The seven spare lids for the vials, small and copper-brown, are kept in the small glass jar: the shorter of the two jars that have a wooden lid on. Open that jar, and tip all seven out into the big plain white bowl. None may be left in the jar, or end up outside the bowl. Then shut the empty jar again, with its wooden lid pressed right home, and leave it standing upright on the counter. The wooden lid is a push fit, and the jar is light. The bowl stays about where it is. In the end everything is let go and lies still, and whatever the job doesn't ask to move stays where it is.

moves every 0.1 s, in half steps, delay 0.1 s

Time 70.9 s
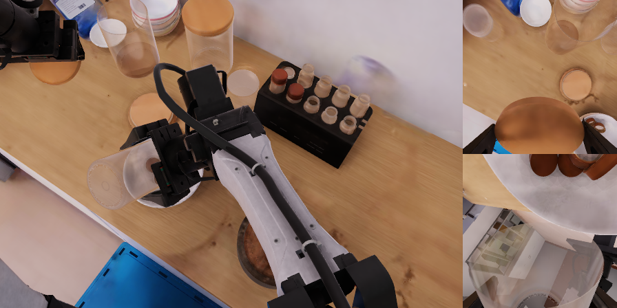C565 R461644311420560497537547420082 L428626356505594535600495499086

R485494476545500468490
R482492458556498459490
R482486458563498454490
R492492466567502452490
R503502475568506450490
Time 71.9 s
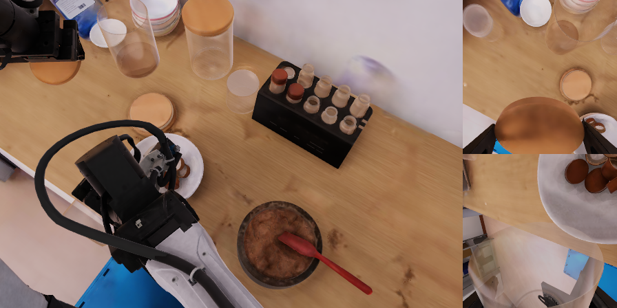C565 R451647302449577540568564463082 L428626356505594535600495499086

R479490552575500451490
R469506565573504447490
R462516575571506446490
R459510587573510447490
R458500591574512449490
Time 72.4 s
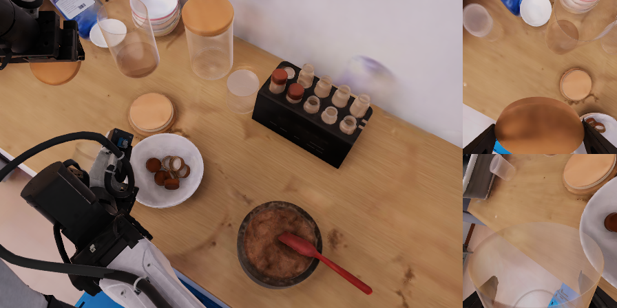C565 R440649312463563568583556494082 L428626356505594535600495499086

R463498594574518449490
R468500589571520448490
R477502579568524445490
R482502571565528444490
R489500552558530447490
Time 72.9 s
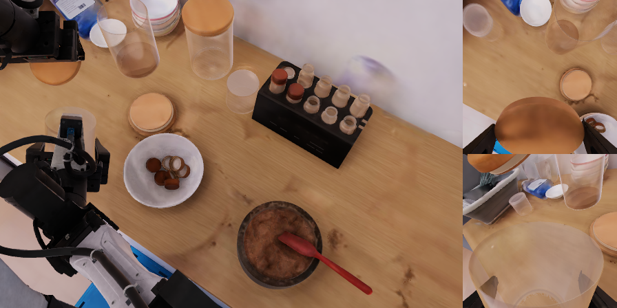C565 R427653332476532592593534512082 L428626356505594535600495499086

R494500537553532450490
R502502521543530454490
R505504511537530458490
R505516502521524467490 L497514488494498502490
R504526498511520476490 L494528476488498503490
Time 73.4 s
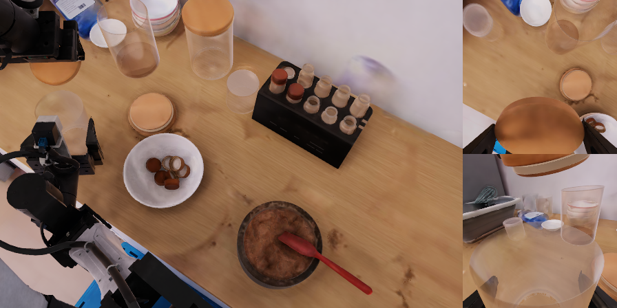C565 R423657342491504600599509509082 L428627356505594534600495499086

R503520492505514487490 L492540466480498504490
R502510488505512496490 L492546460476498506490
R503510486501510497490 L491546458474498506490
R505518485498510496490 L491544458476498506490
R507540482497510493490 L492534466481498506490
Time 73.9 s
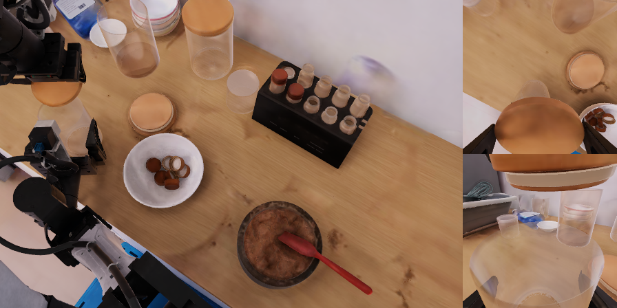C565 R423660343494501600600501506082 L427634349502597522600497501086

R509562481493510488490 L495528472483498505490
R515590479488510481490 L498514486490498502490
R518618475484510477490 L500508496496500500490
R518616475484510477490 L501506497
R518614475484510477490 L503506497
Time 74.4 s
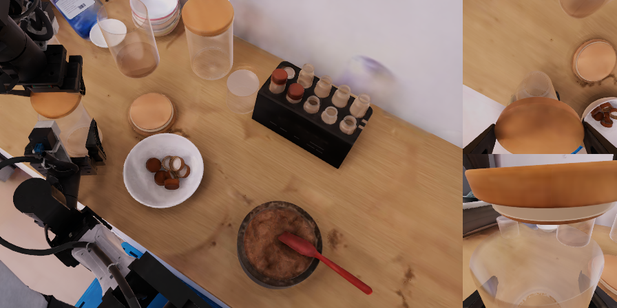C565 R423660343495500600600501505082 L426637345500599516600499501086

R518612475484508478490 L503506497
R518612475484508478490 L501506497
R518614475484508478490 L501506497
R518614475484508477490 L501506497
R518614475484508477490 L501506497
R518614475484508478490 L503506497
R518614475484508478490 L501506497
R518614475484508477490 L501506497
R518614475484508477490 L501506497
R518614475484508477490 L501506497
R518614475484508478490 L501506497
R518614475484508478490 L502506499
R518614475484508477490 L502506499
R518616475484508477490 L500506500
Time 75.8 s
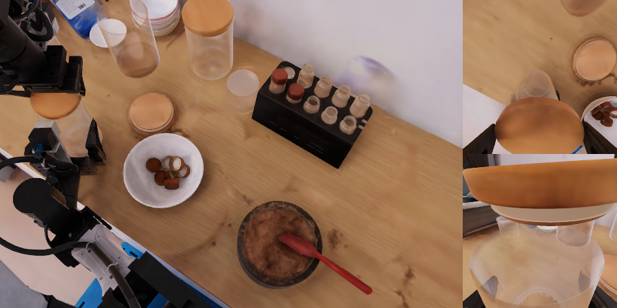C565 R423660343495500600600501505082 L426637345500599516600499501086

R518614475484508478490 L500506500
R518614475484508478490 L500506500
R518614475484508477490 L500506500
R518614475484508477490 L500506500
R518614475484508477490 L500506500
R518614475484508478490 L500506500
R518614475484508478490 L500506500
R518614475484508477490 L500506500
R518614475484508477490 L500504500
R518614475484508477490 L501504502
R518614475484508478490
R518614475484508478490
R518614475484508478490
R518614475484508477490
R518616475484508477490 L496502495497498503490
R518614475484508477490 L492504490494498507490
R518614475484508477490 L488510492492498508490
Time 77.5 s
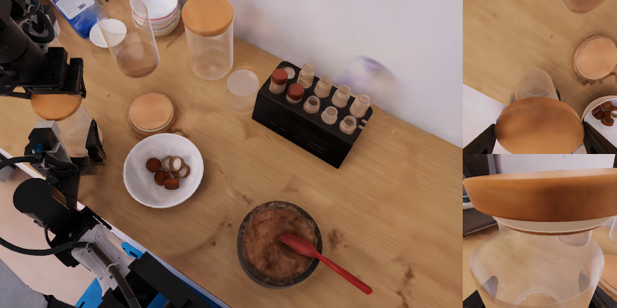C565 R423660343495500600600501505082 L426638344500599514600499501086

R518614475484508478490 L486516493491498510490
R518614475484508478490 L490516498492498508490
R518614475484508477490 L491514499493498505490
R518614475484508477490 L494518502495498504490
R518614475484508478490 L495520504494500502490
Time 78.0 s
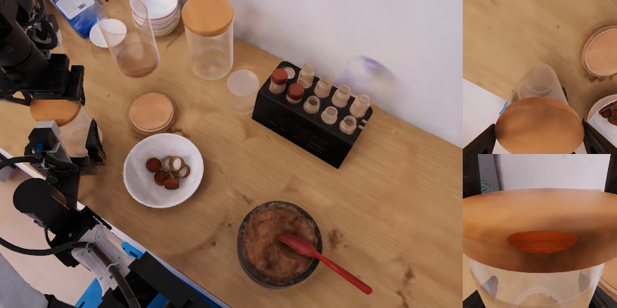C565 R423660343495500600600501505082 L425642343498600507600502502086

R518614475484508478490 L497522503493500503490
R518616475484508477490 L499528503492500501490
R518616475484508477490 L500524500492500501490
R518614475484508477490 L502524495489500500490
R518614475484508477490 L502526490487500499490
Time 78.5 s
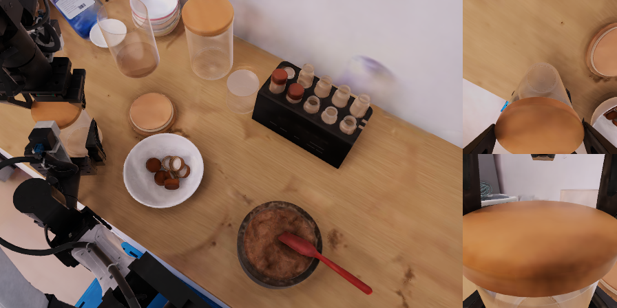C565 R423660343495500600600501505082 L424644343496600504600504502086

R518614475484508478490 L502528488485500500490
R518614475484508478490 L502530484483500501490
R518614475484508477490 L502532480480500500490
R518614475484508477490 L502528480482500499490
R518614475484508478490 L503528481485500500490
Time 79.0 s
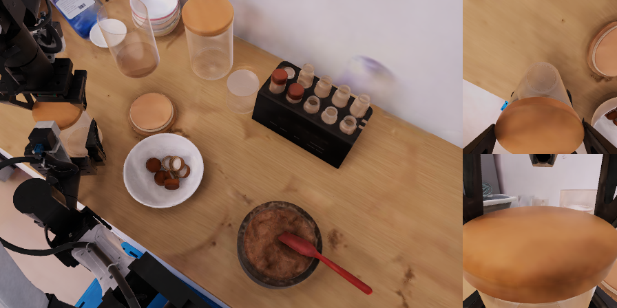C565 R423660343495500600600501505082 L424645343496600502600504502086

R518614475484508478490 L503528481485500500490
R518614475484508477490 L502528480485500500490
R518614475484508477490 L503526481485500500490
R518614475484508478490 L502526480485500500490
R518614475484508478490 L503526481485500500490
R518614475484508477490 L503528481485500500490
R518614475484508477490 L503546477478500499490
R518614475484508477490 L504562474472500496490
R518614475484508477490 L505580470467500494490
R518614475484508478490 L505594465461500495490
R518614475484508477490 L505604461458500494490
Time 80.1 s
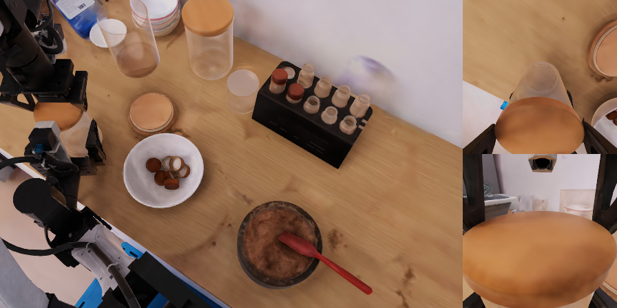C565 R423660343495500600600501505082 L424646343497600500600503502086

R518614475484508477490 L507616456455500495490
R518614475484508478490 L507628449452500494490
R518614475484508477490 L507642445445500493490
R518614475484508477490 L506642443445500493490
R518612475484508478490 L507640445445500493490
R518614475484508478490 L507640445446500495490
R518614475484508477490 L507640445446500495490
R518614475484508477490 L507640445446500495490
R518612475484508478490 L507640445446500495490
R518614475484508478490 L507640445446500495490
R518614475484508477490 L507640445446500495490
R508560488491504489490 L504566474474500496490
R500502500500500500490 L503492503504500498490
R499506498500500500514 L503494503502500499514
R495508493499500498510 L504506498499500498507
R495508493499500498509 L504506498499500498506
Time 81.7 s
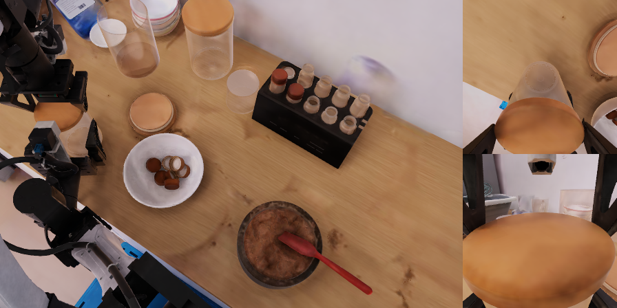C565 R423660343494500600600501506086 L424647343498600499600502502088

R501514493 L504504498
R504516494
R504516494
R505514487 L504492498
R505512481 L504482498
R508504462497498497500 L502454506506500500500
R510500446497492497500 L503428516515500500500
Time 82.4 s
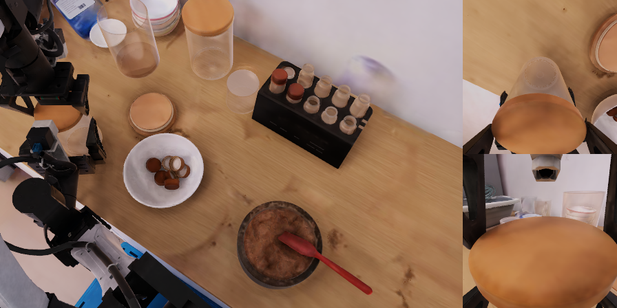C565 R423660343492499600600502508091 L424646341498600496600502502091

R515476433497484497500 L501410523528500499500
R511436424501478502500 L501404523534500499500
R511416424502472506500 L503412516532500499500
R515418427503468507500 L502414514530500498500
R514444440502472504500 L502434510523500499500
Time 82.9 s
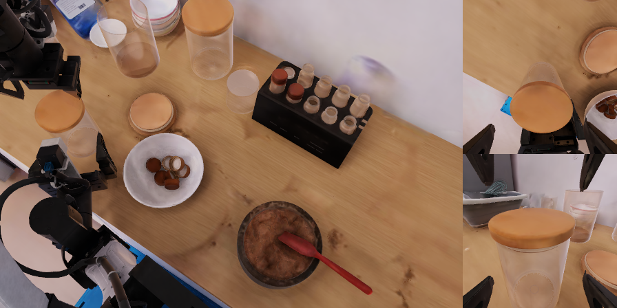C565 R427657332480501598598499520091 L424636344498600506600502502091

R511466454499478503500 L503454507516500497500
R506480467498486501500 L503462503513500499500
R506484478499494503500 L504462505514500498500
R509480485 L504464505514500498500
R512480488 L504464505514500498500
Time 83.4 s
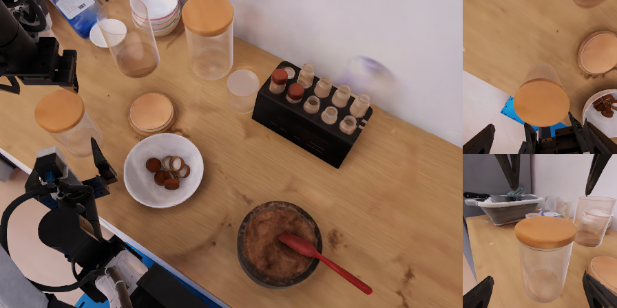C565 R427654326466502594594499534091 L424633344498600508600502502091

R514480487500504504500 L504464505513500499500
R517480489500506504500 L504464505513500499500
R517480489500506504500 L502464506514500498500
R517480489500506504500 L502464506514500498500
R517480489500506504500 L504464505513500499500
R517480489500506504500 L504464505513500499500
R517478489500506504500 L504464505514500498500
R512478493502506504500 L504464505513500499500
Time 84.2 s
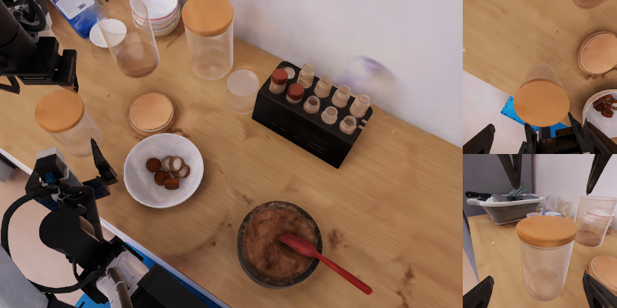C565 R427653325465502594594499535091 L424633344498600508600502502091

R508486494502504504500 L503466503513500499500
R509496496 L504464505513500499500
R507500495 L503464503513500499500
R507500495 L504464505513500499500
R507498495 L504466505513500499500
R507500495 L504466505513500499500
R507500495 L504466505513500499500
R507500495 L504466505513500499500
R507500495 L504466505513500499500
R507500495 L503468503512500497500
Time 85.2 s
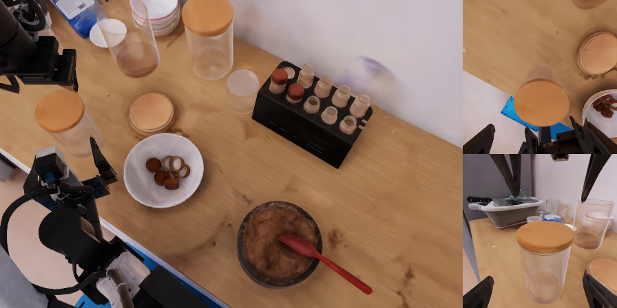C565 R427651325465501594594500535091 L424632344498600509600502502091

R506498498 L503474503510500498500
R504494500 L503486501
R504494500 L501496502
R502496499
hold
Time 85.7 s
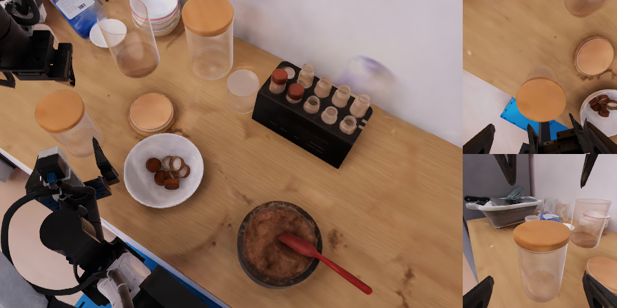C565 R428652325466501594594501534091 L424629344498599513600502502091

hold
hold
hold
hold
hold
hold
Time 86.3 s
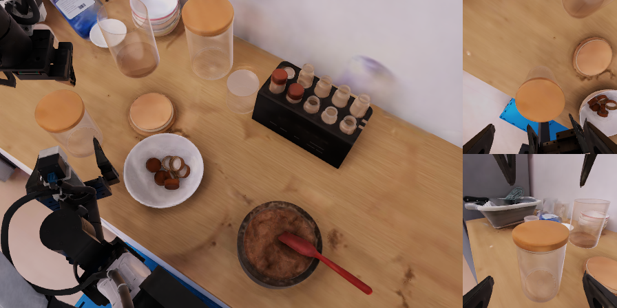C565 R429651325467501594594501533091 L424629345499599514600501502091

hold
hold
hold
hold
hold
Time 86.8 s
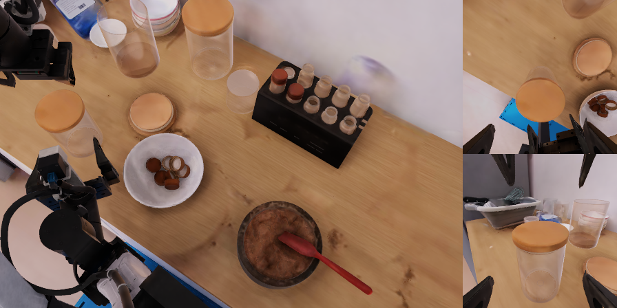C565 R429651325467501594594501533091 L424629345499599514600501502091

hold
hold
hold
hold
hold
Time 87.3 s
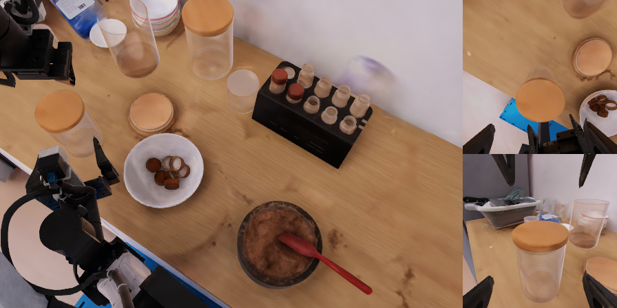C565 R429651325467501594594501533091 L424629345499599514600501502091

done
